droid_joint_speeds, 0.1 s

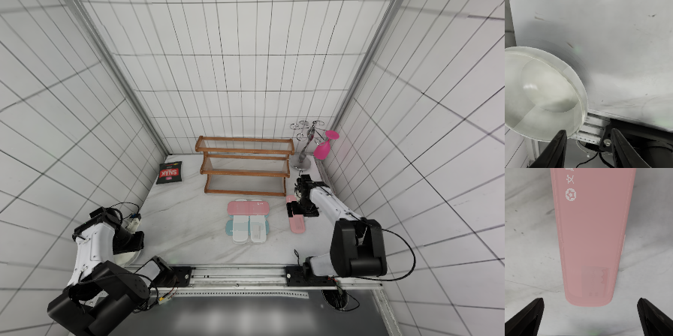R joints 3 87 56 -60 0 1, 244 -296 74, -1 -1 -100, 1 -100 1, 92. L joints 46 62 43 -67 -8 36, 94 437 96, -6 14 -99, 17 -97 -14, 44. Camera -55 -59 791, 65 0 -76, 0 -100 0

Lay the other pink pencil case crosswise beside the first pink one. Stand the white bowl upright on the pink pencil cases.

[0.01, 0.19, -0.31, 0.49, 0.00, 0.02, 0.00, 0.11, 0.19, -0.34, 0.51, 0.00, 0.10, 0.53]
